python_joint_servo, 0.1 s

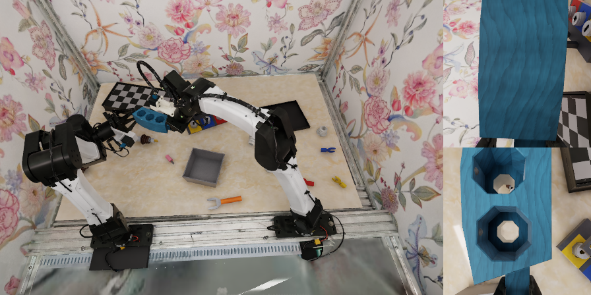R joints 49 126 121 -55 -9 -13, 332 121 170, 20 46 -86, 90 -43 -3, 18. L joints 20 106 38 66 72 89, 396 273 170, 60 -80 -2, -6 -2 -100, 42. Camera -183 -39 834, 53 0 -85, -5 -100 -3
right.servo_j([0.859, 2.200, 2.107, -0.968, -0.155, -0.232])
right.gripper.move(0.018)
left.servo_j([0.344, 1.851, 0.656, 1.157, 1.256, 1.549])
left.gripper.move(0.042)

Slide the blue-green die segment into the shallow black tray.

right.servo_j([0.830, 2.094, 2.033, -0.977, -0.168, -0.293])
right.gripper.move(0.000)
left.servo_j([0.461, 1.726, 0.534, 0.980, 1.172, 1.340])
